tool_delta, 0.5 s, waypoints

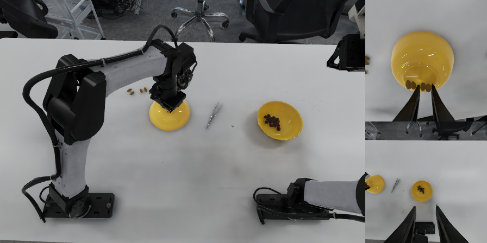R 358 393 356, 0 88 47, 100 1 -1, 34. L -53 652 393, -2 100 -1, 79 1 -61, 19. Camera 715, -1 89 46, 100 1 0

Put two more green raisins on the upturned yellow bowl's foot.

R500500500500500500501 L503493474499507495515
